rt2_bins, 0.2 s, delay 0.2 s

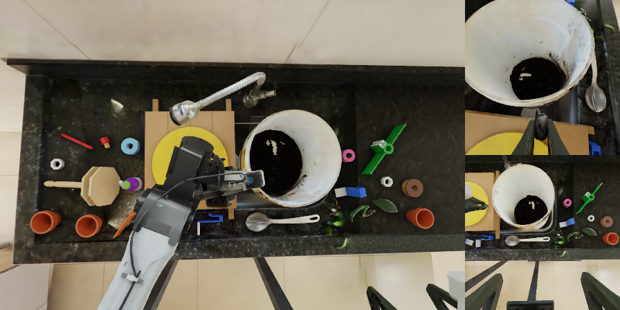R 281 -281 371, 47 -1 -88, 0 -100 2, 92. L 448 -62 152, 11 -70 -71, -99 -13 -2, 16. Camera 459 -10 692, 8 -7 -99, -1 -100 6

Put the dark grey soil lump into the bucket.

0 128 128 128 128 128 128 0 127 111 128 128 130 133 255
